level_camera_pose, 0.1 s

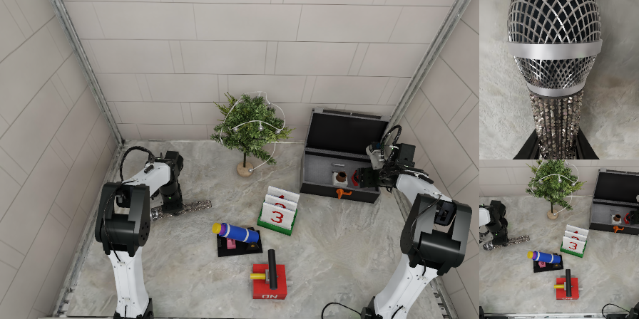R 465 807 608, -8 78 62, -99 -2 -11, 76. L -219 885 512, -3 100 2, -22 -3 97, 35. Camera 922, 1 76 65, 100 -1 0
R616702402492578562401498489076 L445721378497600502478497597035

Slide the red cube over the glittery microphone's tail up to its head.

R618703402494579561400500490076 L444723377495600499476500597019
